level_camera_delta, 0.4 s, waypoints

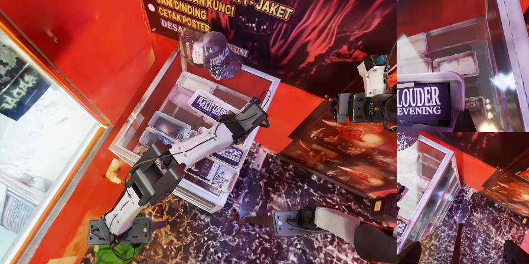R 386 545 271, -1 88 47, 100 -1 4, 92. L 131 804 337, 13 84 53, 81 22 -54, 2. Camera 847, -1 94 35, 100 1 0

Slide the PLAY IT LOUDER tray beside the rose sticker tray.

R500500500500500500501 L542500472503488499498
